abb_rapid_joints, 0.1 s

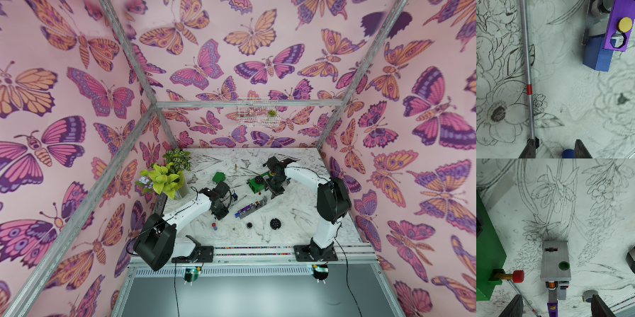R joints 27 107 82 -65 -15 90, 286 -105 94, -13 23 -97, -89 -46 1, 57. L joints -33 76 44 -50 6 21, 185 162 68, 6 -17 -98, -81 -58 5, 31. Camera -114 77 889, 65 0 -76, -1 -100 0
T_ROB_R: MoveAbsJ [27.2,107.4,82.3,-65.4,-14.9,89.9], vmax, fine, tool0;
T_ROB_R: g_MoveTo 56.8;
T_ROB_L: MoveAbsJ [-32.8,75.9,44.0,-49.5,6.4,21.1], vmax, fine, tool0;
T_ROB_L: g_MoveTo 31.4;

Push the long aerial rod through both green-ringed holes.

T_ROB_R: MoveAbsJ [27.0,106.9,82.6,-65.9,-15.1,89.3], vmax, fine, tool0;
T_ROB_R: g_MoveTo 57.8;
T_ROB_L: MoveAbsJ [-30.5,74.6,44.0,-43.8,6.8,24.0], vmax, fine, tool0;
T_ROB_L: g_MoveTo 32.2;
